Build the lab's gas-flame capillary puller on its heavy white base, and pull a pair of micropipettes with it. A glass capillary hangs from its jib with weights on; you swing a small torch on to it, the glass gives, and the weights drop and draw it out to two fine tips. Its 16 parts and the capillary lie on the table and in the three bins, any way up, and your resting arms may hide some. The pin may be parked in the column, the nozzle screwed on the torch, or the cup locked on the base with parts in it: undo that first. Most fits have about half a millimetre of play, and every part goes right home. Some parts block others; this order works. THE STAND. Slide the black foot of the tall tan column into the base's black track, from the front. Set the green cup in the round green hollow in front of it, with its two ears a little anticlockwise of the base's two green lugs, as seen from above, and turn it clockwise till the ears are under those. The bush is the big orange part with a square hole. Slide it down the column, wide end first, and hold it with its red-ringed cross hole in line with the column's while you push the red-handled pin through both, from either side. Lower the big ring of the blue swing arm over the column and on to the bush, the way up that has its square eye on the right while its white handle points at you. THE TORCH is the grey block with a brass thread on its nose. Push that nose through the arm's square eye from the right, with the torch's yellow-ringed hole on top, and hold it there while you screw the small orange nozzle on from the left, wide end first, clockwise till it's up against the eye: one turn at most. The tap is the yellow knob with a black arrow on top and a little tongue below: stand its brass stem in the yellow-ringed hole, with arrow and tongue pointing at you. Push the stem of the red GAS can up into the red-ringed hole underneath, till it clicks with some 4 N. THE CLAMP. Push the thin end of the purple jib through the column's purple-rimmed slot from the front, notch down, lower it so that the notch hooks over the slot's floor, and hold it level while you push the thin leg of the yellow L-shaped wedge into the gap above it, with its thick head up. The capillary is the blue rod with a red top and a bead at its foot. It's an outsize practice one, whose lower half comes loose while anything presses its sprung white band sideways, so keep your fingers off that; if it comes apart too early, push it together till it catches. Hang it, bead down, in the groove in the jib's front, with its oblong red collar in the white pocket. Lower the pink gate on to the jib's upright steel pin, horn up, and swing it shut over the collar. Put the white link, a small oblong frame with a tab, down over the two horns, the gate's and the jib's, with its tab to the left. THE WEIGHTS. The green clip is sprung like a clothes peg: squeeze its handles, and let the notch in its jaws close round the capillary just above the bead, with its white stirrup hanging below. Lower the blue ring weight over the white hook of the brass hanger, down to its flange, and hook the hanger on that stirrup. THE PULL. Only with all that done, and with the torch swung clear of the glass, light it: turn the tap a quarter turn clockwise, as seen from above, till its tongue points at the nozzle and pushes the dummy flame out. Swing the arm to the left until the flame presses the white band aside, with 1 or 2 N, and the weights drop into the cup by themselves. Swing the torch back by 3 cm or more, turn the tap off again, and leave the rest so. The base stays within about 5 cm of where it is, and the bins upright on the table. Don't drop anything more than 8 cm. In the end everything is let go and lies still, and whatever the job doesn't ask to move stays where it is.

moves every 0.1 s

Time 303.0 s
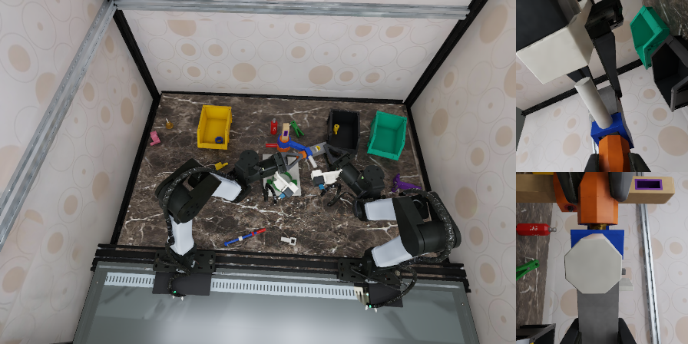C562 R550700373443497582500400496024 L530701365593499535486591539023

L500497501
L500497501
L500497501
L499497501
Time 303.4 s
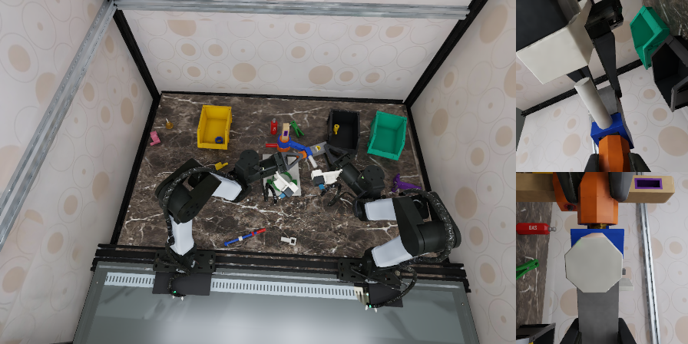C562 R550700373443497582500400496024 L531701365594500535486591539023

L499497500
L500498500
L500498499
L500497500
L500498500
L500498500
L500498499
L500498499
L500498499
L500498500
L500498499
L500498500
L500498499
L498501502500499500500
L497503504499498501500
L496505506498497501500
L496505506498497501500
L496505505499497501500
L496504505499497501500
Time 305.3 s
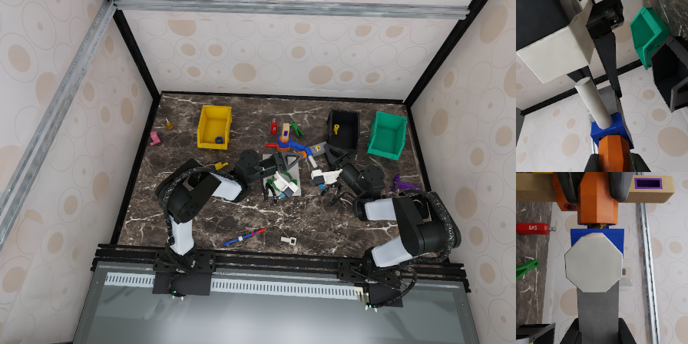C562 R550700373443497582499400496024 L531701365594500535486591538023

L496504505
L496504505499497501500
L496504505
L496504505
L498501502500499501500
L501499499501500500500
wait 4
L501499499501500500519
L500499499501500500519
R503500503 L501500498500501500512
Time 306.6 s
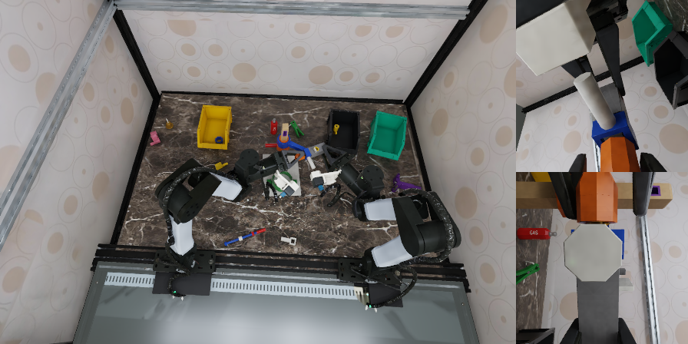C562 R549700372441497581499400496024 L531700366593498537486591539041

R504500503 L500504496
R504500503 L500504496
R504500503 L501504496
R504500503 L500504495
R504500503 L498504495
R504500503 L494504494
R504500503 L490504493
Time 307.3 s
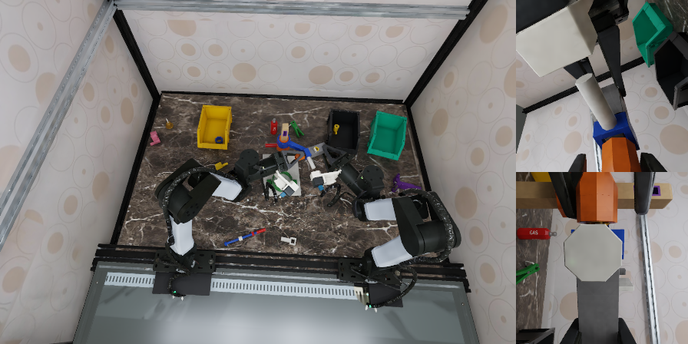C562 R549700372441497581499400496024 L530700366593498536486591539041

R504500502 L486504492
R503500502 L485503493
R503500502 L489502495
R503500502 L494501496
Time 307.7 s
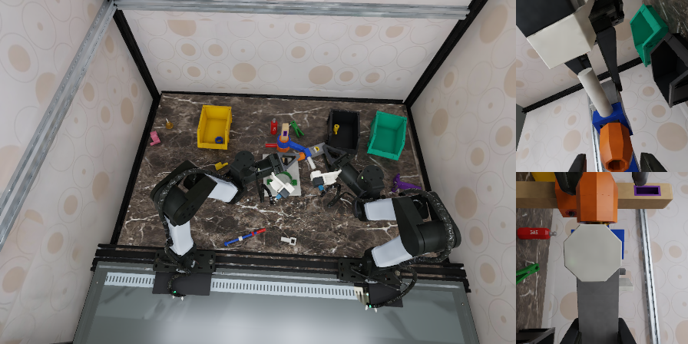C562 R549700372441497581499400496024 L527701364593499536486591538041

R503500502 L497501497479501492500
R501500502 L497502497458501484500
L497502497441502477500
L497503497431502473500
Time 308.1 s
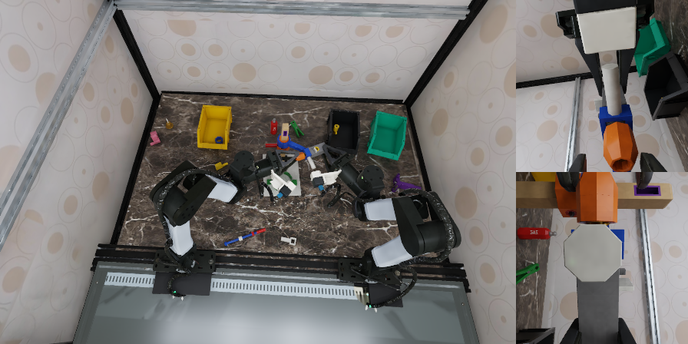C562 R549700372441497581499400496024 L527700364593499536500600505041

R502500502 L497504498426503471500
R501500501 L497504498423503470500
L497504498422503470500
L497504498422502470500
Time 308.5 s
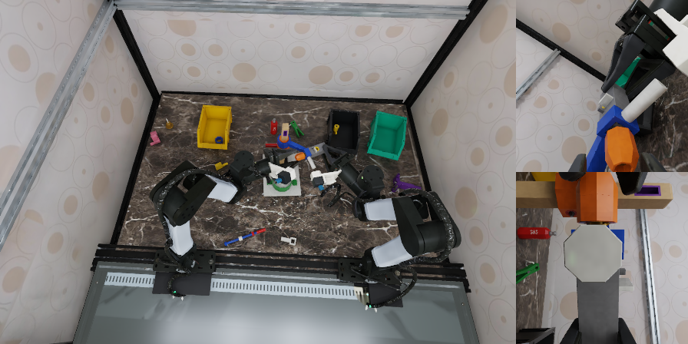C562 R549700372441497581499400496024 L527699363593498536525576439041

L497504498422502470500
L497504498422502470500
L497504498422503470500
L497504498422503470500
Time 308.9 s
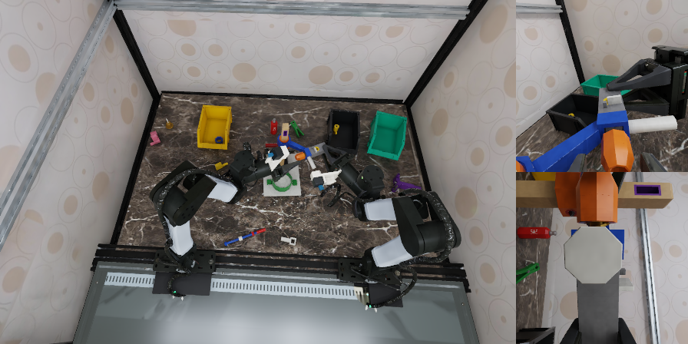C562 R549700372442497581499400496024 L528698362593499536536507407041

L501504499443502479500
L503504501464501487500
L504504501481500494500
L507504503490500497500
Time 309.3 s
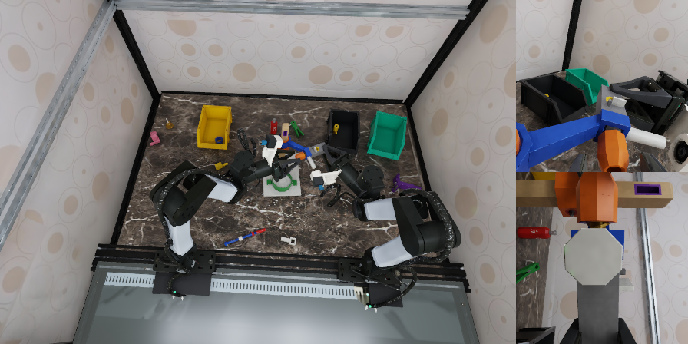C562 R549700372442497581499400496024 L528698363593499536534468411041

L508504505494500499500
L509505505496500500500
L509508504497500501500
L509512504497499502500
